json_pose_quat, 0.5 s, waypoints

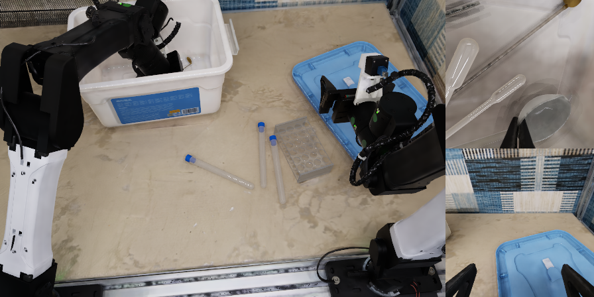R 368 -305 126, 99 4 -12, 3 -100 -3, 94. L 450 56 32, 5 -35 -94, 11 -93 35, 3. Camera -119 -1 714, 51 -5 -86, -9 -100 0
{"right": {"position": [0.368, -0.305, 0.126], "rotation": [0.023, -0.749, -0.002, -0.662], "gripper": 0.094}, "left": {"position": [0.450, 0.056, 0.032], "rotation": [0.178, 0.982, 0.056, 0.013], "gripper": 0.003}}

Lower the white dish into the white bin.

{"right": {"position": [0.360, -0.306, 0.124], "rotation": [0.028, -0.761, -0.014, -0.648], "gripper": 0.055}, "left": {"position": [0.448, 0.056, 0.029], "rotation": [0.176, 0.982, 0.061, 0.010], "gripper": 0.030}}
